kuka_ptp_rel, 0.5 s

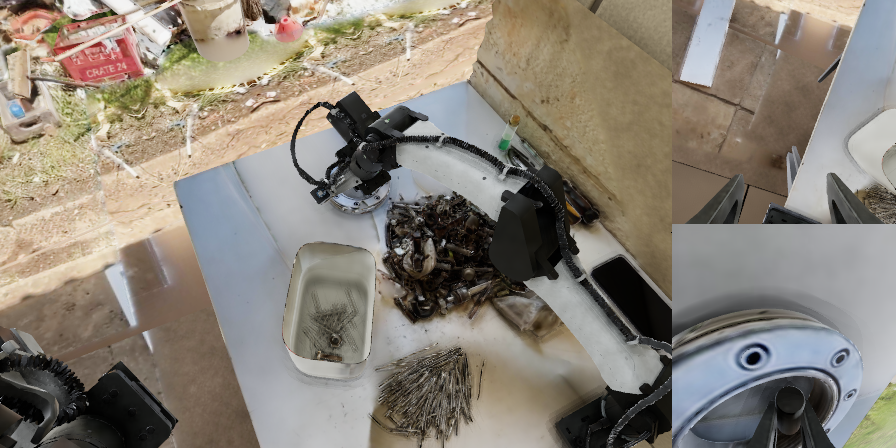R joints 19 157 147 -57 7 -85, 582 -56 19, 40 0 -92, 89 22 39, 17. L joints 34 76 97 -84 6 11, 237 372 309, 43 17 -89, 38 -93 0, 60. Camera 121 199 713, 46 -21 -86, -42 -91 0

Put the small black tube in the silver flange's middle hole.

R: PTP_REL {A1 -0.02, A2 -0.02, A3 -0.08, A4 -0.03, A5 -0.01, A6 -0.03}
R: GRIP(0.0)
L: GRIP(60.0)
